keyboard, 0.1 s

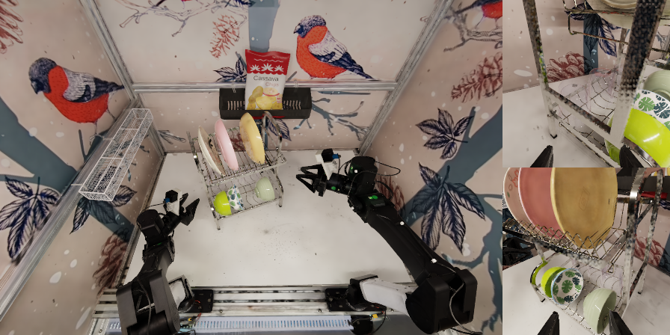R 173 573 447, -86 18 48, 51 15 85, 37. L -240 707 428, 46 11 88, 89 -3 -46, 51. Camera 898, 0 77 64, 100 1 0

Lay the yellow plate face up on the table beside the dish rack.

R> a8 r7 w1 q2 x1 L> d3 r2 s2 e1
